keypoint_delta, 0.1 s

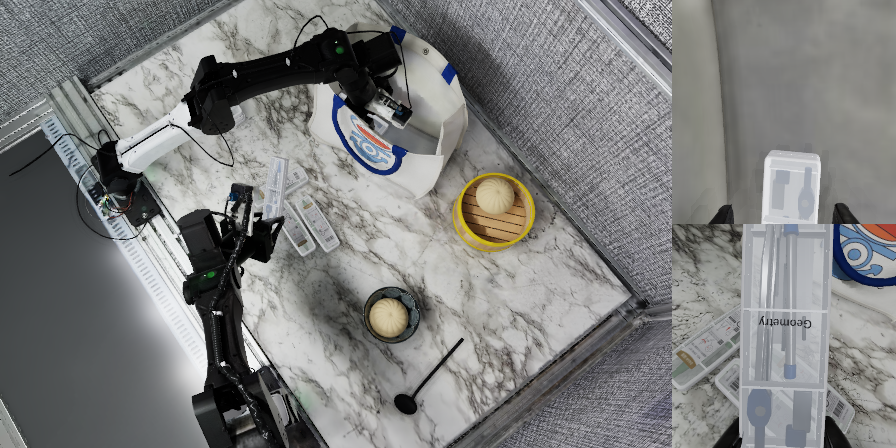R -130 1032 285, 49 57 66, 87 -33 -35, 36. L 90 1098 540, 38 92 -12, -56 13 -82, 51. Camera 1167, 0 97 26, 100 0 0

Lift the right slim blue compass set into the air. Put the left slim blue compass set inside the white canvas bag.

R500500500505498498495502502 L498472500514498503518486509
